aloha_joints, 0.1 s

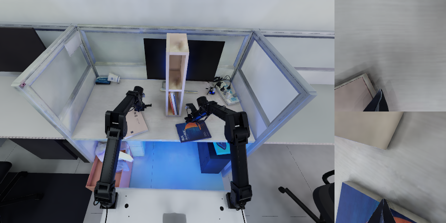R joints 14 135 102 -39 -28 -7, 481 -111 24, 15 53 -84, 44 -79 -42, 0. L joints -9 147 131 -51 -2 -10, 579 222 26, 35 -3 -94, 3 -100 4, 0. Camera -124 45 863, 64 -2 -77, 0 -100 2
[-0.156, 2.566, 2.292, -0.890, -0.033, -0.178, 0.00, 0.253, 2.350, 1.774, -0.677, -0.487, -0.119, 0.00]

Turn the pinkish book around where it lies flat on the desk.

[-0.095, 2.561, 2.270, -0.953, -0.087, -0.269, 0.00, 0.260, 2.296, 1.665, -0.668, -0.422, -0.110, 0.00]
